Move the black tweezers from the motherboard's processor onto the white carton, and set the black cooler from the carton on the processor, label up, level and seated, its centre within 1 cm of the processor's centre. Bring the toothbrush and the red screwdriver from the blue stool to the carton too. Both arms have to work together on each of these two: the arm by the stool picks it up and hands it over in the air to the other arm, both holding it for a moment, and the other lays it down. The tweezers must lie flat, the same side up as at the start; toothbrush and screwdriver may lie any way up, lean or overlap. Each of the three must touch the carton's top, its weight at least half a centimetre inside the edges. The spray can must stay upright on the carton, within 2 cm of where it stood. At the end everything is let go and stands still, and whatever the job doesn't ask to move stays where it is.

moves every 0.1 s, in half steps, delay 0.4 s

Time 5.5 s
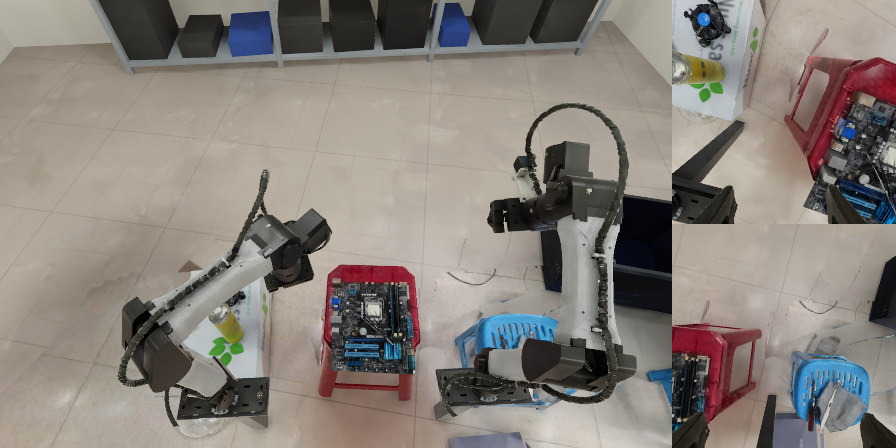C555 R590665367499589546600498506093 L470695346490597522594502534054

L573538481489474491492
L573538479489474491500
L575538479490476493500
L575542479490476493500
L575544479490478493500
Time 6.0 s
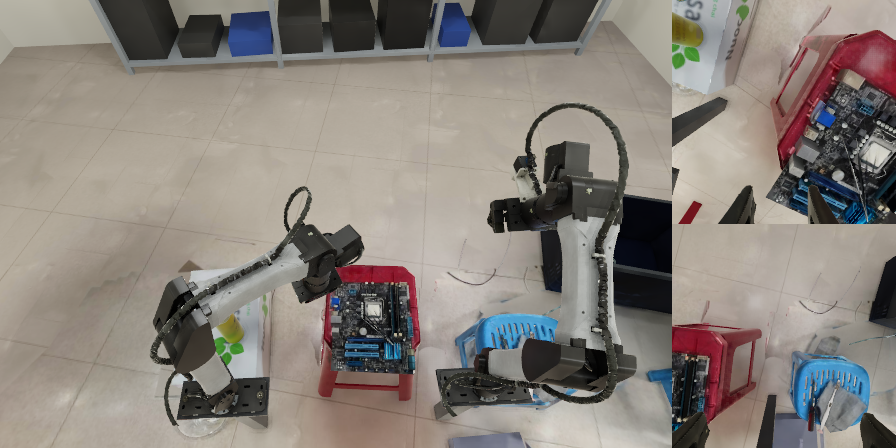C555 R590665367499589546600498506093 L482704342490598514589503545034

L573544477490478493500
L573542479492480493500
L569540480492480495500
L549528485492484497500
L541524487494486498500
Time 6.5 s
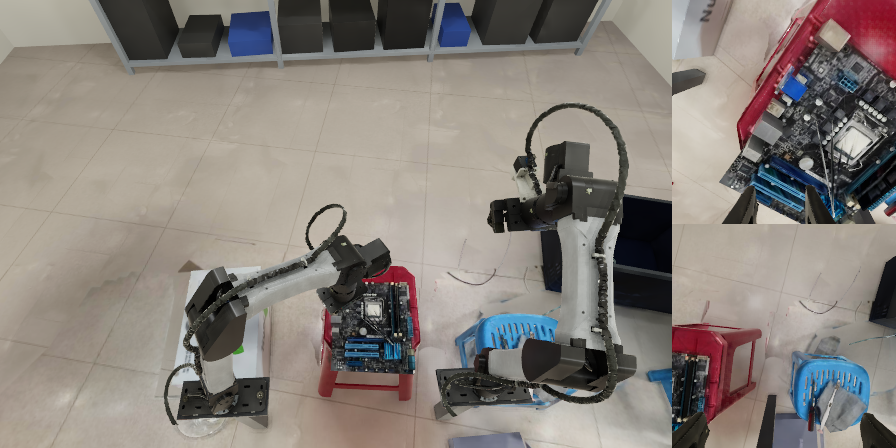C555 R590665367499589546600498506093 L499715339494600507583501556031

L533520488494488498500
L531520488494490500500
L527522486494492502500
L519516489494492502500
L513514489494494502500
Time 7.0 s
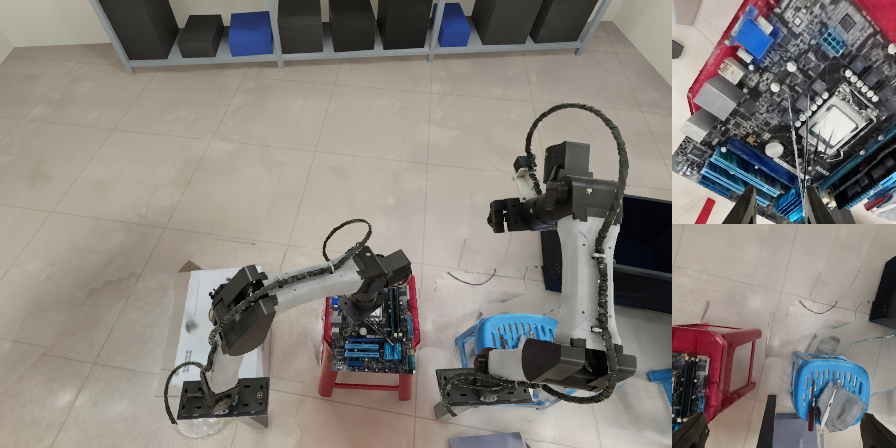C555 R590665367499589546600498506093 L511722336498600503578499562031

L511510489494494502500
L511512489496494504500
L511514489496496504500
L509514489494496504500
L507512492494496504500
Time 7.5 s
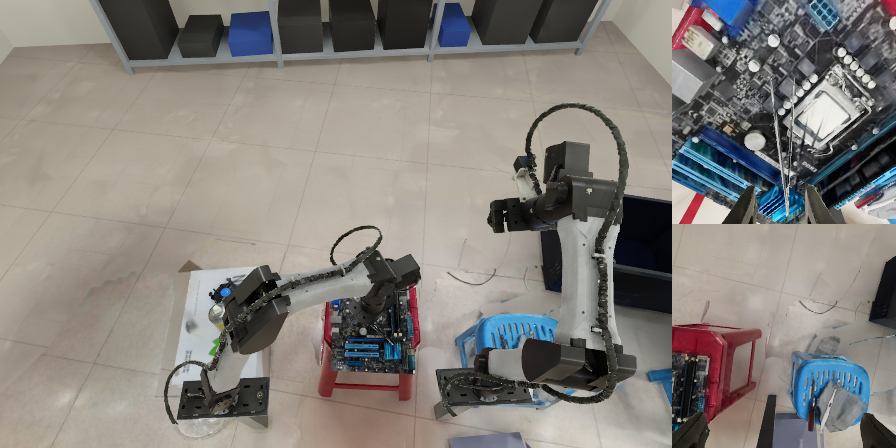C555 R590665367499589546600498506093 L516725335500600501576499565031

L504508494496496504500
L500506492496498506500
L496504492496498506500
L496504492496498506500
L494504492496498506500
